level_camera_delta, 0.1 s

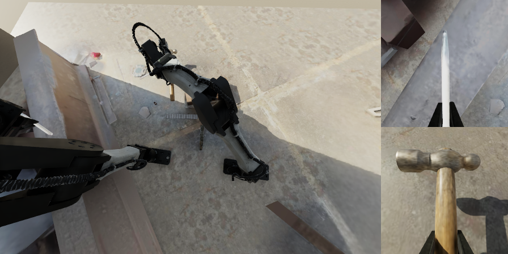R -142 501 435, -3 72 70, 100 -3 8, 23. L -519 296 83, -36 92 18, 45 0 89, 9. Camera 565, -6 98 21, 100 6 0

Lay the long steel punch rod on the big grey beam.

R495514505502501502477 L503488498503502505491
